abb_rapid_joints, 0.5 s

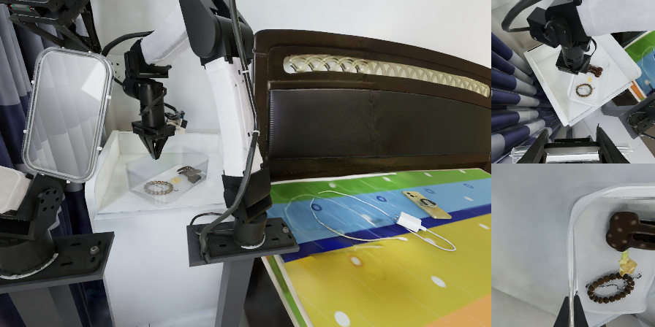R joints 33 113 84 -65 1 78, 296 12 145, -4 -3 -100, -71 -70 5, 3. L joints -17 48 83 -85 11 9, 149 107 412, 57 -35 -74, -50 -87 3, 45. Camera -320 -37 440, 84 -30 -45, -27 -95 14
T_ROB_R: MoveAbsJ [32.7,112.7,83.8,-64.9,0.6,78.4], vmax, fine, tool0;
T_ROB_R: g_MoveTo 2.6;
T_ROB_L: MoveAbsJ [-16.5,47.9,83.0,-84.6,10.5,9.2], vmax, fine, tool0;
T_ROB_L: g_MoveTo 45.1;

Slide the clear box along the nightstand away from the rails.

T_ROB_R: MoveAbsJ [32.3,113.2,83.5,-65.0,1.1,78.4], vmax, fine, tool0;
T_ROB_R: g_MoveTo 0.0;
T_ROB_L: MoveAbsJ [-16.6,47.3,85.4,-83.8,9.6,9.7], vmax, fine, tool0;
T_ROB_L: g_MoveTo 27.1;
